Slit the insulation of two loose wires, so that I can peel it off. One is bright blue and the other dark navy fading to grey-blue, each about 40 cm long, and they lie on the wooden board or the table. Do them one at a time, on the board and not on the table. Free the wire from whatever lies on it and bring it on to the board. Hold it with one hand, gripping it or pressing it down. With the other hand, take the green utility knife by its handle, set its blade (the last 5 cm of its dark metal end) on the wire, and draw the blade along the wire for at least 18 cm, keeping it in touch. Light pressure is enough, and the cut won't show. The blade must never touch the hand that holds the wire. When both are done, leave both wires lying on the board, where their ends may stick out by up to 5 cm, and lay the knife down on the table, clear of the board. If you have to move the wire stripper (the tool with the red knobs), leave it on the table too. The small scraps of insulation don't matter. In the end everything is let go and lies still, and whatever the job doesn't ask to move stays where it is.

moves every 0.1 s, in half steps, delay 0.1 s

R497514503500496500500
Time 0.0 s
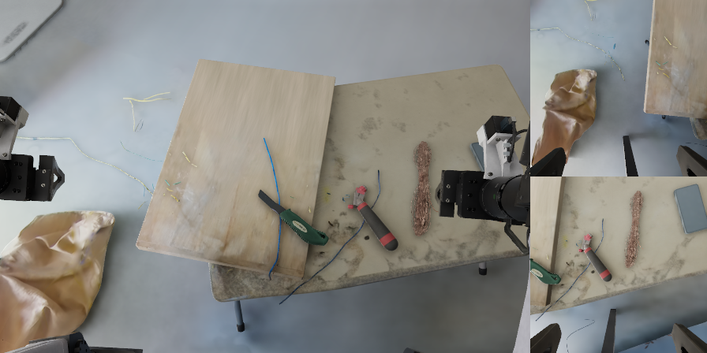C563 R582651318503590543600501492092 L405649327504589545600499493092

R493530506500492500500
R489556511500486500494
R484566517504480499494
R479562522508476498500
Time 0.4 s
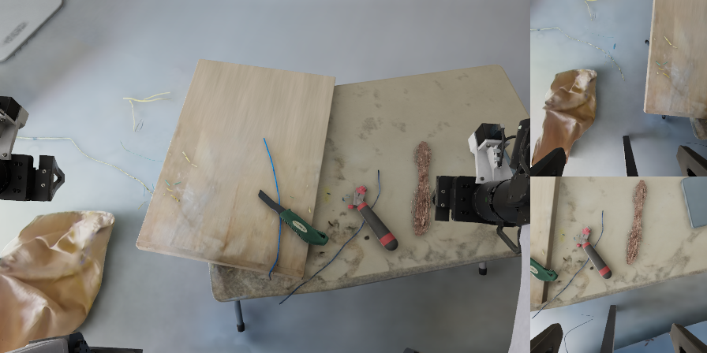C563 R582659318501592538600501494088 L405649327504589545600499493092

R475560530512472499500
R472558534515470500500
R472564534515468502500
R477538529515474502500
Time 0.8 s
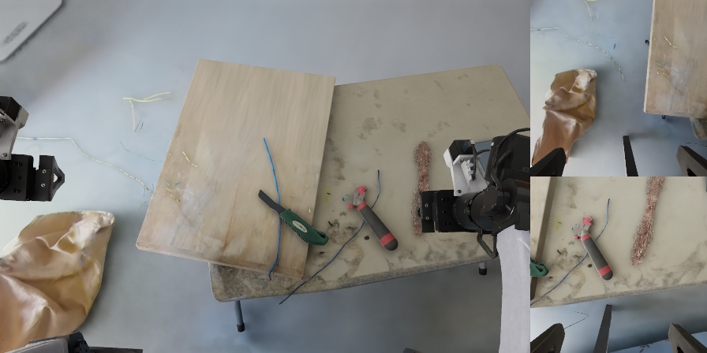C563 R580673320498593536600500505087 L405649327504589545600499493092

R475538531515474502492
R472544534515472502492
R467564532511470503495
R472546526509474502500
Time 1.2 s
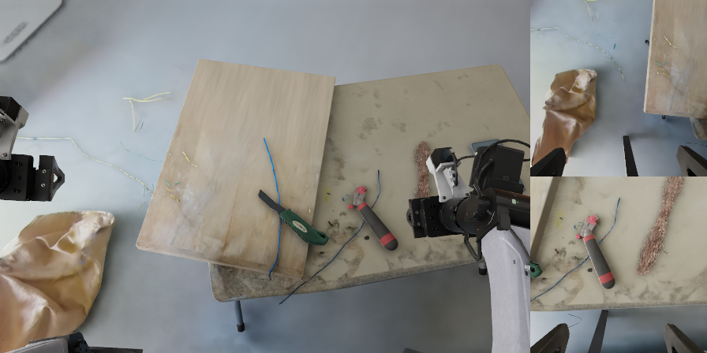C563 R578683322494592538599500515079 L405649327504589545600499493092

R475548530509474504495
R473558532509474504500
R468578529505470505500
R472558526505476505500
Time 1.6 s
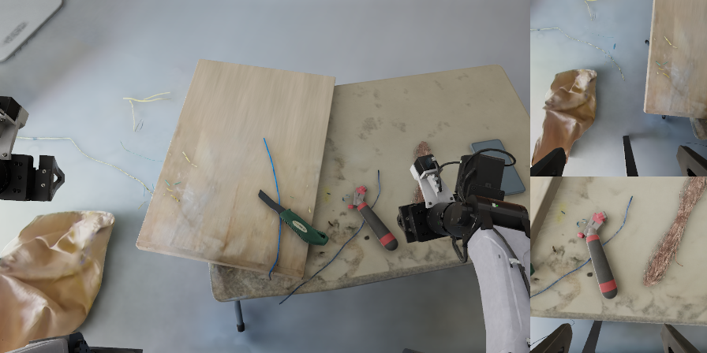C563 R576693325491592538597499525074 L405649327504589545600499493092

R475548530507476504500
R477540529509478504500
R475546523507478504500
R474544517503480505500
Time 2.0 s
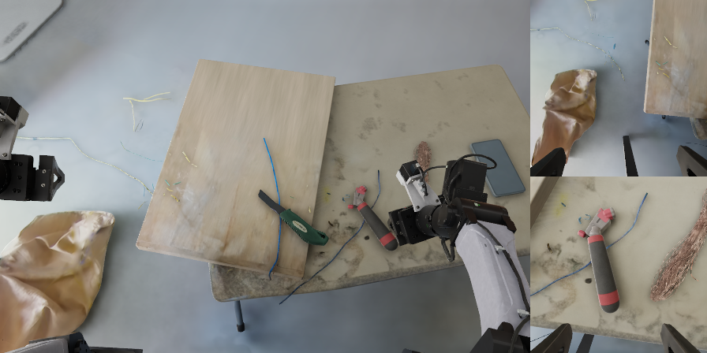C563 R574702327488592537594499533074 L405649327504589545600499493092

R476534517505482505500
R477524516505484505500
R478522512504486507495
R480520510502486508495
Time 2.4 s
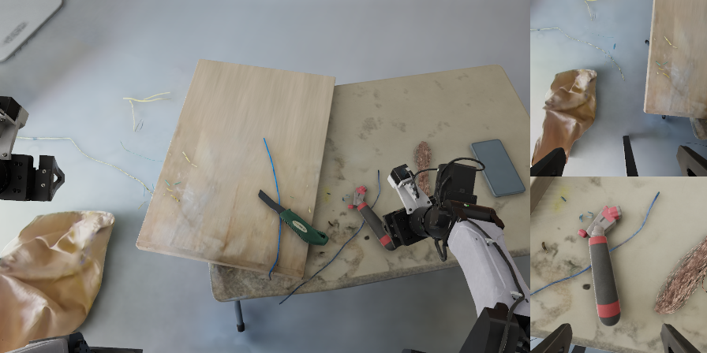C563 R573708329486592537592498538073 L405649327504589545600499493092

R479522506502486508500
R478522504502488506500
R478522502502488506500
R480516503500490506500
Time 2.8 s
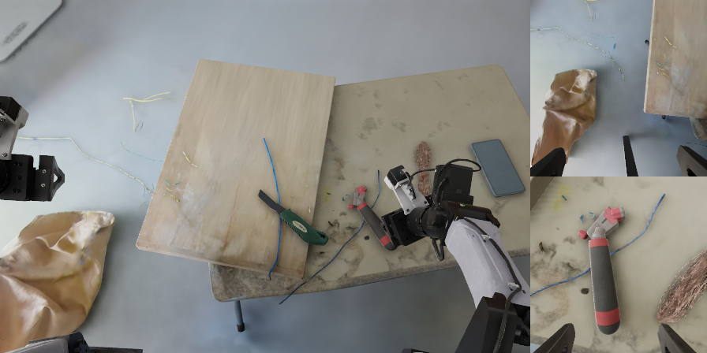C563 R572710330485592537591498541069 L405649327504589545600499493092

R482512503500490506500
R482506501500492506500
R484504500500492508500
R484502500500494508500
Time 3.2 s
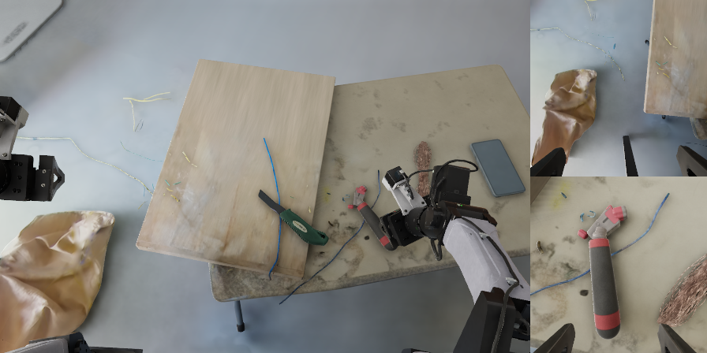C563 R572712330485592537590498543069 L405649327504589545600499493092

R484502500500494508500
R485502500500496506500
R489502499
R494502500
